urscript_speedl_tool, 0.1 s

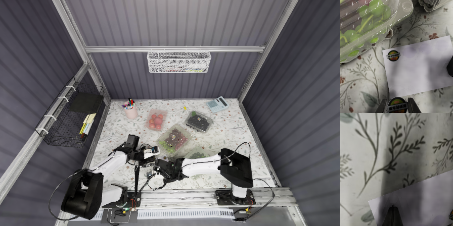R -40 863 249, -33 92 23, -14 -28 95, 0. L -105 826 323, 66 73 15, 19 3 -98, 23. Camera 879, 0 77 64, 100 0 0

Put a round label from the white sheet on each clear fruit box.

speedl(in_tool([0.151, 0.101, -0.077, -0.36, 0.55, 0.11]), a=5) # right
rq_move(255) # right
speedl(in_tool([0.014, -0.095, -0.079, 0.03, -0.03, -0.07]), a=5) # left
rq_move(226) # left
